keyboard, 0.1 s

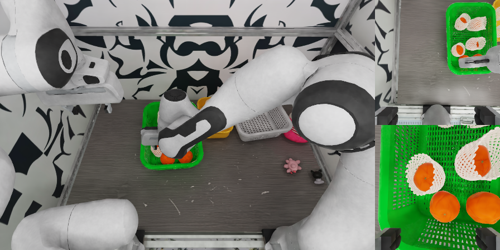R -81 712 446, -16 99 -5, 98 17 14, 78. L -263 419 382, 4 100 -1, 100 -4 4, 78. Camera 858, 0 79 62, 100 -1 0

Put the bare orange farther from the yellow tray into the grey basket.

R> f4
